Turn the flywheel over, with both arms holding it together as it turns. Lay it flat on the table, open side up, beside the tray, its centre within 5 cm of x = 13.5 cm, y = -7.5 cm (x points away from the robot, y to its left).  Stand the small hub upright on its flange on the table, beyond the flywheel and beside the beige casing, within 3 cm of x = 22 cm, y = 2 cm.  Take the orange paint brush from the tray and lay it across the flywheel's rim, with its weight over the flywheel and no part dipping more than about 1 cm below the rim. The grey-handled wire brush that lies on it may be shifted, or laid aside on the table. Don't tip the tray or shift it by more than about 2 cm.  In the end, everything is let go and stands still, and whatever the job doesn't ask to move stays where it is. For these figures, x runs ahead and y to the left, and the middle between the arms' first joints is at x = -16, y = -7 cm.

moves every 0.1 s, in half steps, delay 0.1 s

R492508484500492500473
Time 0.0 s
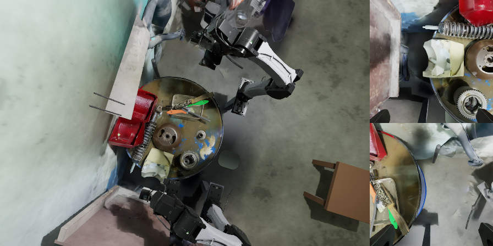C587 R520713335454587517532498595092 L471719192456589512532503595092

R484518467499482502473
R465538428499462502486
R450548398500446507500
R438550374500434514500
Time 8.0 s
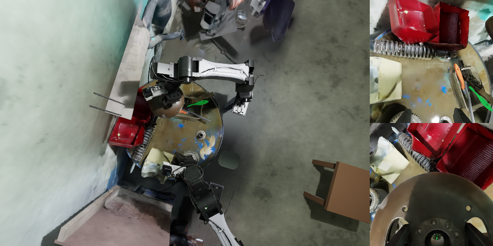C587 R477719290459583463460521589058 L485725228444564553539464585045

R545290510472506556490 L491410629624470498500
R540308492475500556490 L492410625623472492500
R527330470476492557490 L492420617619474485500
R516344460479486556490 L496420608620478480500
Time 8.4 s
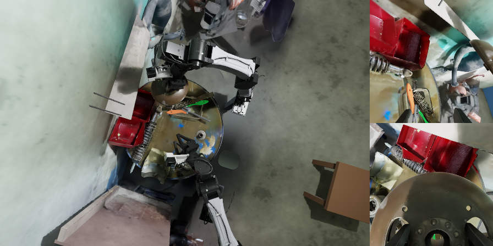C587 R481708300453582467473523594058 L487723248438535571530427562045

R510348455480484559490 L495418597621480476500
R506346457481484560490 L494418587622482474500
R500350458483484562490 L496420578621486471500
R501350461483486562490 L496420571621490469500
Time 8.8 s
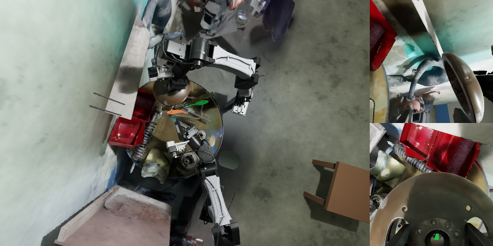C587 R483707300454582465474525593058 L487722267435508576516404524045

R500360463484486560490 L493412564622492467500
R500376466486486554490 L493398561625494466500
R499388470488488551490 L493400554625498466500
R497400476490490545490 L492414549622502467500
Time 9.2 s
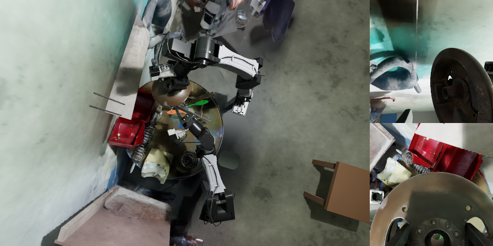C587 R483701298448576461470526592058 L486721281432484571501402478045

R491420481493490537490 L492430539611504469500
R482448487495492528490 L493444530600506471500
R472474495499496519490 L497452515578506477500
R469496502502498511490 L499462509562506483500
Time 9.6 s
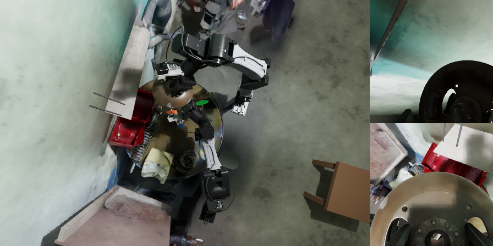C587 R487690295440566456463525589058 L485715291428463558488424436045

R468506507503500507490 L500472500540504489500
R473508507 L501482498527502493500
R475510507 L504492498516502494500
R478510506 L504494501512502497500
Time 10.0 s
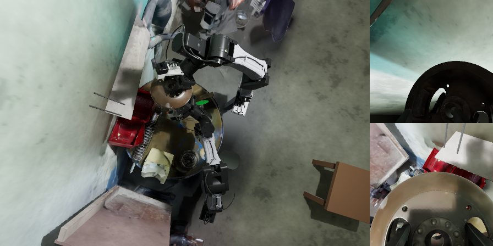C587 R486689294438564455461524589058 L484711292426457552484437424045

R479508505 L505496503508502499500
R479508505 L505496506508502499500
R481504506 L505498506
R481500506 L502498504
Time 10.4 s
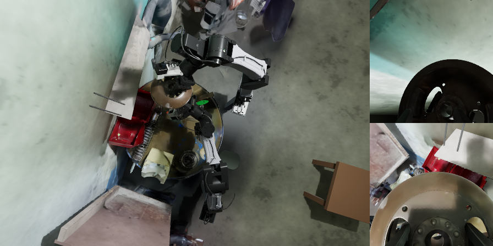C587 R486690295439565455462525589058 L484711292426455550483440422045

R482496504503502507490
R482496504503502507490
R485496504503502507490
R486494502503500507490
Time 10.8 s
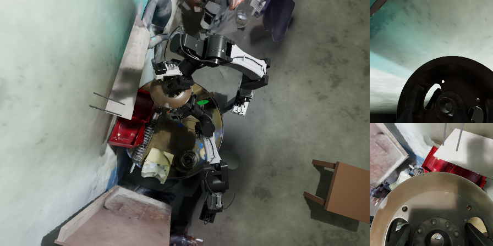C587 R485690295439565455462525589058 L485711292426455550482441421045

R488492503503500507490
R490490503503502507490
R492488501503500507490
R493486503503500507490
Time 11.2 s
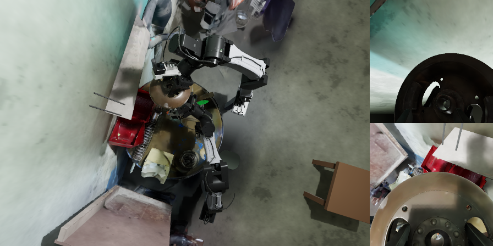C587 R484691295439566455462526589058 L485711292426455550482441421045

R493486503503500507490
R494484501501500508490
R497482500501500508490
R498482499501500508490
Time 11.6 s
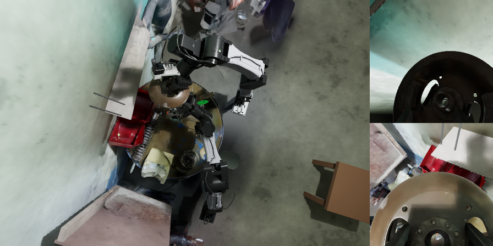C587 R483692295439566456463525589058 L485711292426455550482441421045

R498482499501500508490
R498484499501500508490
R497486500501500506490
R497488500501500506490
R497490500
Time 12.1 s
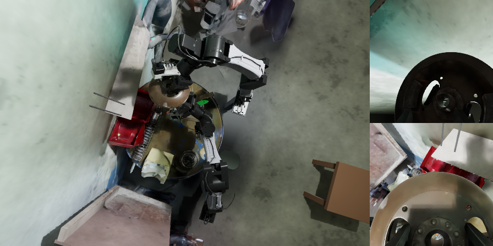C587 R483691295438565456462524589058 L485711292426455550482441421045

hold
hold
hold
L495492504506498502500
L489482505513498502500
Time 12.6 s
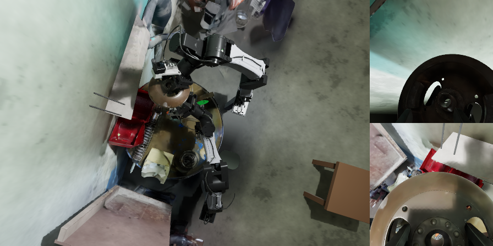C587 R484690295437565456462524589058 L485710292426455550482442421045

L483470507520496502500
L479462505525496503500
L474456501529494504500
L468458499532492503500
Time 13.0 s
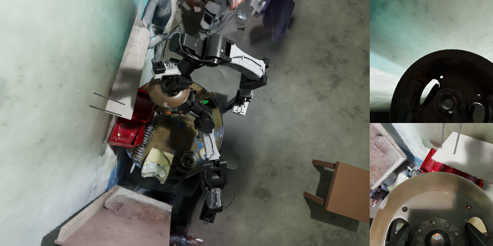C587 R484690295438565456462524589058 L484706296427449545483450415045

R497496500 L470464498529492504500
R497494500 L471470499525492503500
R497494500 L477480498519494501500
R497494500 L480484498513494502500
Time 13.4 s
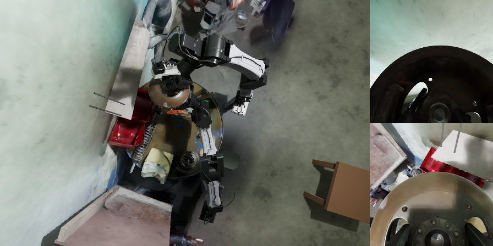C587 R483691295438565456462524589058 L481699297426441533486465407045

R497494500 L485490497506496502500
R498494499 L489492495
R497494498 L495492494
R497494500 L495492494
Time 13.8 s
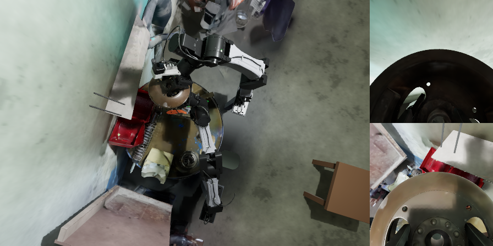C587 R483691295438565456462524589058 L479699297426440530487469406045

R497494500 L493492495
R497494500 L495492494
R497494498 L493492495
R497494500 L495492497
R497494500 L498494499
R497494500 L503494500
R497494500 L504494501
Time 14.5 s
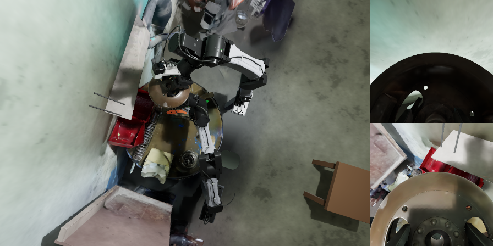C587 R483691295438565456462524589058 L478699297426440529488469406045

R497494500 L504494501
R497494500 L504494501
R497494500 L503494500
R497494500 L503494500
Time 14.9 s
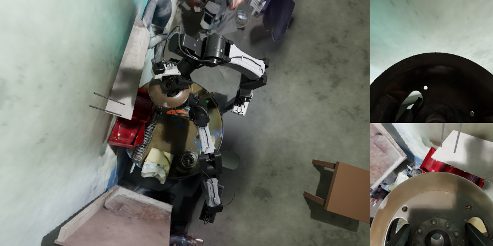C587 R483691295438565456462524589058 L478699297426440529488469406045

R497494500 L503494500
R497494500 L504494501
R497494500 L503494500
R497494500 L503496500500502500460
R496494499 L503496500500500500460
R497494498 L503496502500500500477
R497494498 L502498504498500499476
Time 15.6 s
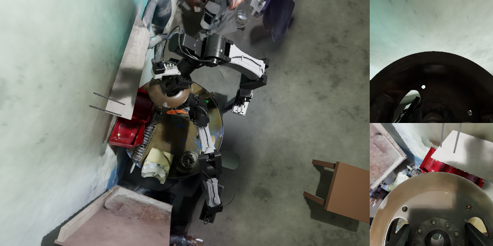C587 R483691295438565456462524589058 L478698296426439528489470405025

R497494500 L502498504498500499476
R498492496495500504490 L501494496494500501490
R499492492490500503490 L499488487492500501490
R498486479480502503490 L498480472482500504490
R498482469470502503490 L496472460474500506490
R494474457459504505490 L494460444464500509490
R493466451453506508490 L492446435456502510490
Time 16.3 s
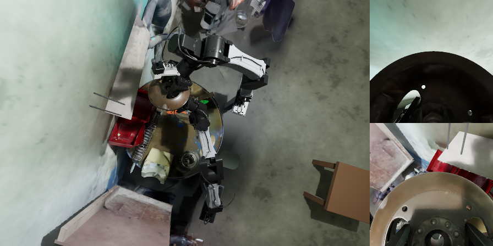C587 R483690293439561449462534586058 L478698292425443535489460409025

R486462441445506508490 L487438422452500512490
R482462436444506506490 L482432416450498511490
R472464429442506505490 L476432409449496513490
R467468422440504504490 L472432406447494512490
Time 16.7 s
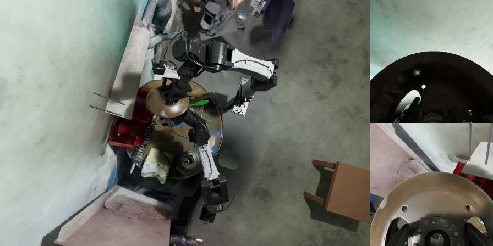C587 R482685284435543437462554575058 L476692282428452551489437424025

R462472416440504504490 L472434401447494512490
R460476412439504503490 L472434399447494512490
R460480408440502501490 L473436397446494513490
R460482405440504501490 L474436395446496513490
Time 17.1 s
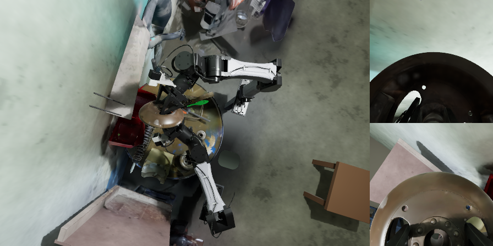C587 R478679273434519427460573556058 L471686268428469562491416447025

R459484402440504501490 L476436397448496514490
R459488399440506501490 L476436397448498514490
R456488400439506503490 L475434401448498517490
R452488399438508505490 L471434400447496519490
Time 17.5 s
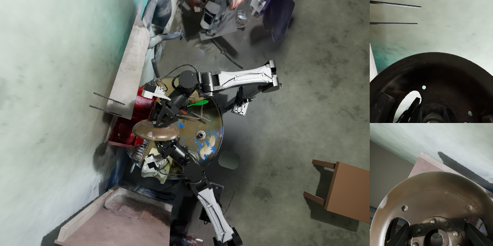C587 R473676259434497425459586532058 L467682252429488569491404475025

R446498397438506505490 L468442401446496518490
R447504398436508503490 L468446403446496518490
R449510400436510503490 L469450409444496519490
R453512405436512503490 L472452416444498519490
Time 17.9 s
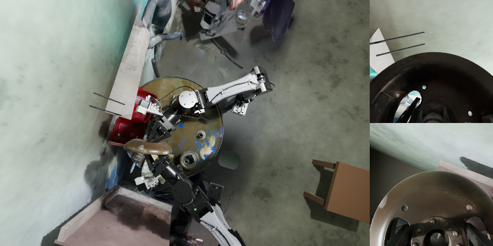C587 R467674244435475428459591505058 L461678236428510569491401505025

R455514409437514506490 L476454424445500522490
R453514417438518505490 L473454434447504523490
R452516426436520503490 L471456445448506524490
R455522433436522501490 L471462452449506523490
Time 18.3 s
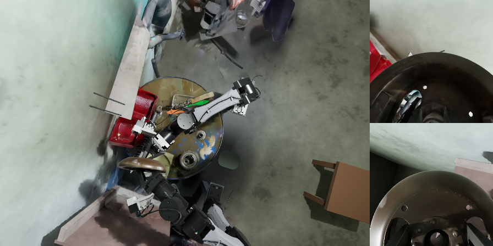C587 R462676229438454437459588476058 L457677220427533560489408537025

R459532441435522498490 L472470463448508522490
R460542446436522493490 L473480469447508519490
R462554453437522489490 L476494478448508514490
R463564456436518486490 L477506484447504512490
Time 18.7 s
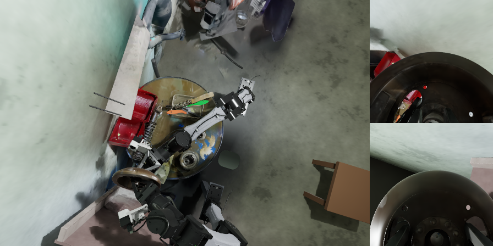C587 R458677218440435454456575450058 L453676209426547548492423564025

R465576463437514482490 L480518490450502508490
R466586466438512480490 L481530496449500506490
R471590475441508480490 L484538506453496503490
R476588483444504479490 L485540514455494505490
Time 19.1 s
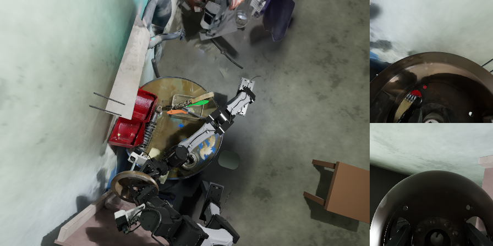C587 R456683211441423477455555430058 L451679203425559531493447584025

R481582492451502479490 L488536523465494504490
R483574496457500481490 L489530526472492505490
R485562497468498482490 L487522525482492504490
R485554497474498484490 L485516524488492506490
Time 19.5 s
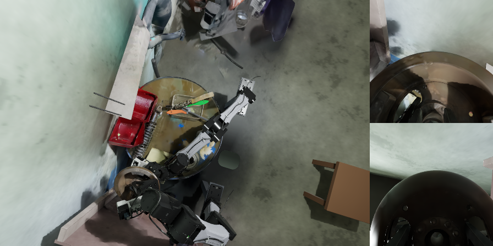C587 R457691210442419496456536418058 L451686203426565516492469595025

R482544494483498483490 L482508522497492508490
R481536492488498482490 L482500519501492508490
R480532490493498483490 L480498518505492506490
R480528490494498484490 L480492518509492509490
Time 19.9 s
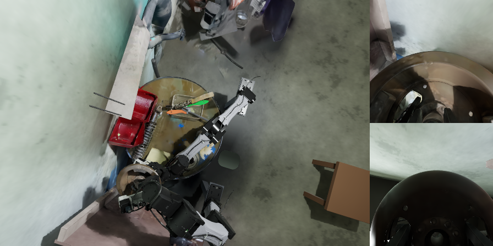C587 R457694210442419501456530416058 L452688204426566511492475596025

R480528490494498484490 L480492518509494509490
R480528490494498484490 L480492518509494509490
R480528490496498482490 L480492518509494509490
R480522490497498483490 L482488519510494507490
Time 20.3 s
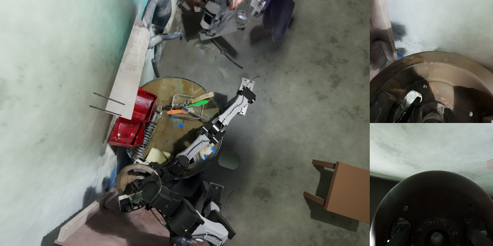C587 R457694210441419502456529415058 L452689204426567510492476597025

R481518492499500487490 L482484519511496508490
R483516490503500490490 L484482516513496509490
R489510487506500495490 L489478512513498509490
R493508485508500496490 L493478510513498509490
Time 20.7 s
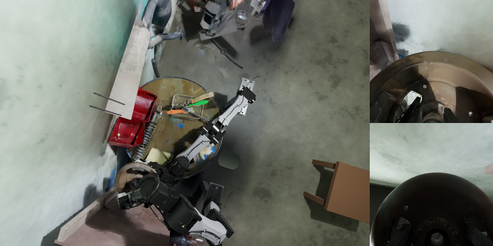C587 R456696211437422506458527413058 L450690205426567508490477597025

R496510485510500497490 L493478510511498508490
R496510485510500497490 L494480508511498508490
R496508485510500497490 L496478509511500508490
R496510485510500497490 L496480509511500508490
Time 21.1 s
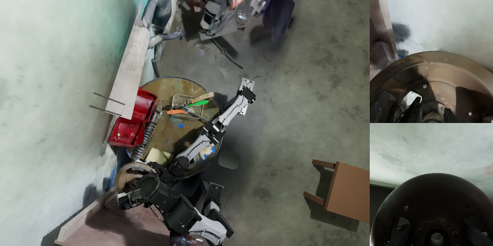C587 R456696211437423506458527413058 L450690205426567508489477597025

R496508485510500497490 L497480508510500507490
R497508483508500499490 L497480508510500507490
R500508483508500499490 L499480504508500506490
R500508483508500499490 L499480504508502506490
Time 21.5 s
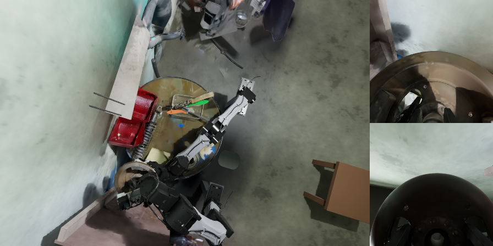C587 R455696212437423506458527413058 L449690205425566508488475596025

R500508483508500499490 L499480504505502506490
R500508483508500499490 L499480504505504506490
R500508483508500499490 L499480504505504506490
R500508483508500499490 L499480504505504506490
R500508483508500499490 L499480504505504506490
R500508483508500499490 L499482504505504506490
R499508484508500499490 L499482504505504506490
R500504490504500498490 L499482504505504506490
R502502497501500498490 L499482504505504506490
R501502496501500498514 L499482504505504506490
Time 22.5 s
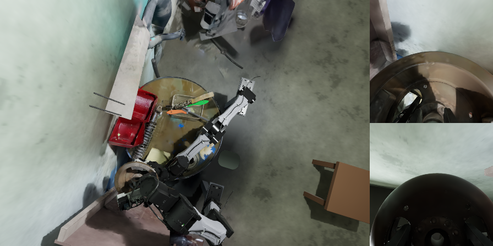C587 R455696212437423506458527414058 L450690205425566508488474596025

R501502496501500498508 L498482506505502506490
R499502494501498498507 L497482505504502505490
R496506495 L495484504503502507490
R496506495498496496500 L495484504503500507490
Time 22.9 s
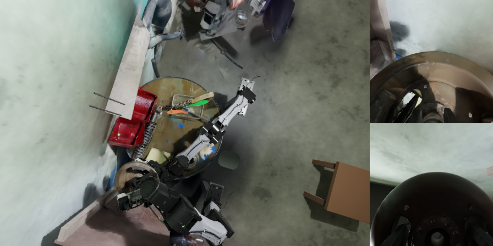C587 R456695212438421506456528415065 L450690205426566509489474596025

R493508495496496495500 L494486505503500507490
R493508495498496496500 L494486505503500507490
R497514498498496496500 L492486504503500507490
R498520499498496496500 L494486505503500507490
R502532501 L492486504503500507490
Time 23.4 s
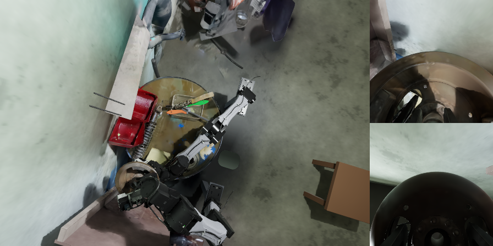C587 R456695212438421506456528415065 L450690205426567509489474596025

R507542505 L492484504504500508490
R507552507499498494500 L489482505503500510490
R507560510501498491500 L487478505505498511490
R499552512500500490500 L484478501503496512490
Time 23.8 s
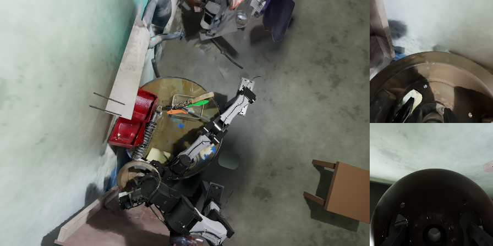C587 R459697211438421503459529414065 L452691206428569511490474596025

R490546515499504492500 L481476499503494512490
R481544516496506492500 L480476498505494513490
R480544515496506492500 L480476498503494512490
R476546517497508490500 L478482499503494512490
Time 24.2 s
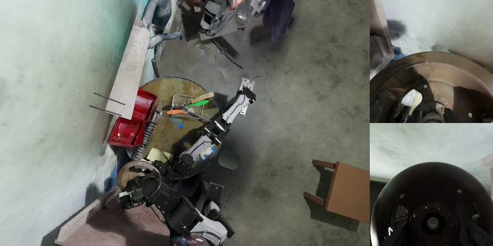C587 R461698211439421501460530413065 L452690206428568512491474596025

R476544517497508490500 L480482500503494512490
R474546516498508489500 L480484500502494511490
R474544516498508489500 L480484500505494511490
R472544515498508489500 L482484502505496511490
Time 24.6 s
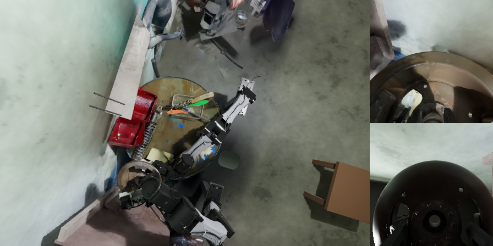C587 R462697211439420501460529413065 L452690206428568512491474596025

R471544513499508487500 L482484502505496511490
R472544512501506488500 L482484504505496511490
R475542507503506490500 L484484506505496511490
R480536500503504492500 L484484508506498509490
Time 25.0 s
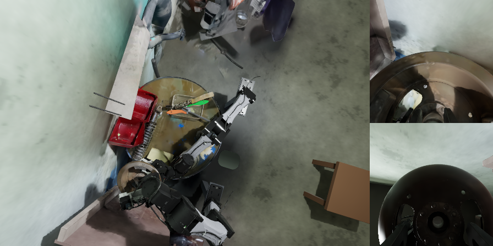C587 R461699212438422503460529413065 L452690206427568510490474596025

R486522502 L486484510506500509490
R491506506 L486484512509500509490
R497492508 L486484512509500509490
R499490504 L486482512509500509490
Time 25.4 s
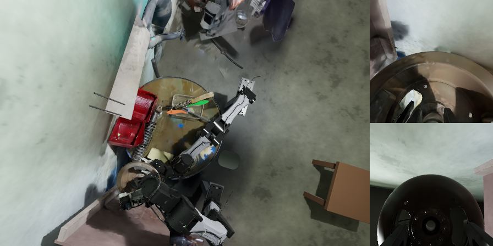C587 R459704212435424503460531414065 L451691205427568509489476596025

R502490501 L488476513510500510490
R504490498 L488476513510500510490
R504490498 L488476513509500511490
R504490498 L487476511509500511490
R504490498 L486476512509500511490
R504490498 L486476510510500510490
R504492498 L486476512510500510490
R504492498 L488476513510500510490
R504496501508502496500 L488476513510502510490
R508500503519504491500 L489478512509502509490
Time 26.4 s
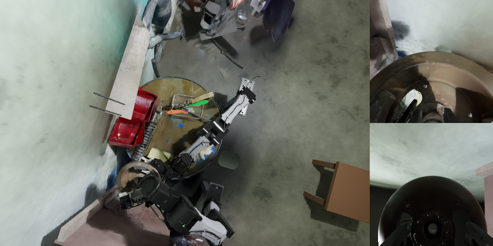C587 R458704212435424503459531414065 L451691205427568509489476597025

R513506509537512482500 L490480510509500509490
R526488521549518483500 L490482510507502507490
R538474540561524487500 L491486509505502506490
R543474550569528490500 L494488508505500506490
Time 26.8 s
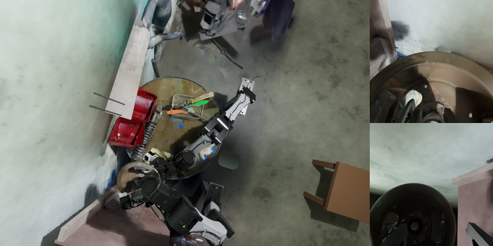C587 R459713212424435491462554425065 L451691205427568509489476596025

R542488562576530493500 L494490508504502505490
R541502564582530492500 L495492507
R539510565586528490500 L496494502503500502490
R541510566586526490500 L499496502
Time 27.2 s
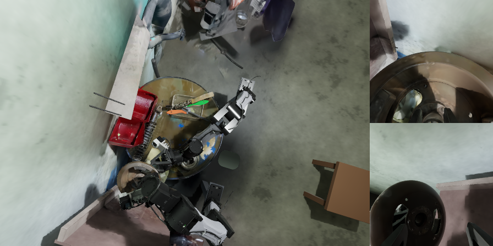C587 R466714222417449479461581456065 L451691205427568509489476596025

R543506570587522488463 L502498501500500500490
R544510576588520487463 L503502500
R543518580590518484481 L505504496497500498490
R542528582592516482500 L503506495
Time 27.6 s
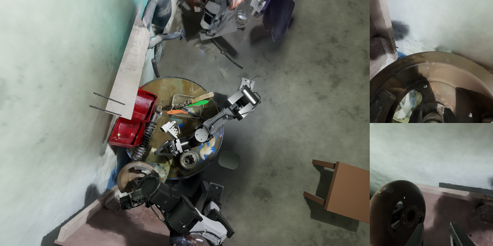C587 R472716234410467471467594497029 L452691205427568509489476596025

R539540582592514478500 L509512504497504498490
R539550587595510474500 L512518514496506499490
R539560590595508470500 L521534532494512501490
R540570592596506465500 L533544550493518503490
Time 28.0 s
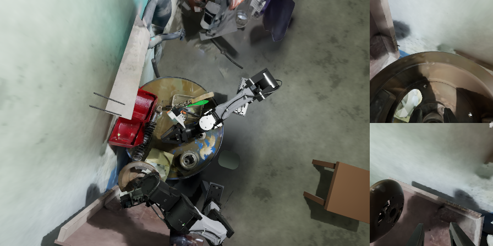C587 R478717249405490470478590539029 L452694206429570507489480597025

R541580591595502460500 L548550571496526509490
R542590592595498457500 L555548581497530518490
R541600594594494452500 L557554585498530523490
R541598594590490449500 L553558584497530525490
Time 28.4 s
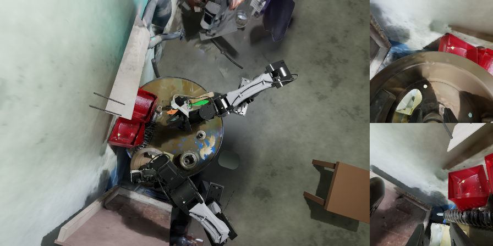C587 R483725264405520475495567574029 L460709219433574511504489599025

R536594590584484447500 L543566577496524526490
R533582585579480448500 L536572573496522529490
R527584576573472446500 L532578562495516531490
R521594567568468443500 L529580555494514533490
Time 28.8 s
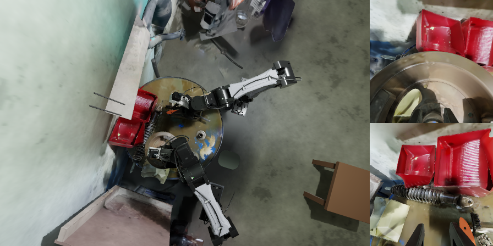C587 R487739278417553487506533594029 L470728235432571518523497597025

R513604551558464443500 L523582546497510532490
R509604539548462446500 L516590543497508532490
R507574525535468461500 L509608536497504528490
R501546516523472475500 L503626530496502522490
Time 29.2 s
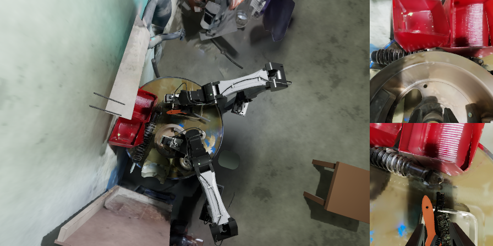C587 R488755287438578494498506600029 L478746245429566525534501594025

R499518509515482489500 L502632518497500518490
R494502505510488497500 L500630510497498515490
R493496503504492501500 L499606502498496516490
R489492502503496502500 L496586499503494517490
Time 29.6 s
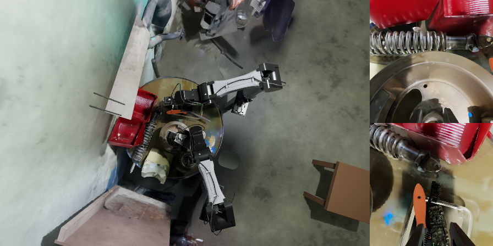C587 R489760288446584495490499599029 L481769249429566526538504592025

R489492502 L495558497504492518490
R488492503 L493542493503490517490
R490494503 L494528488501490516490
R492498504 L496522482500490514490
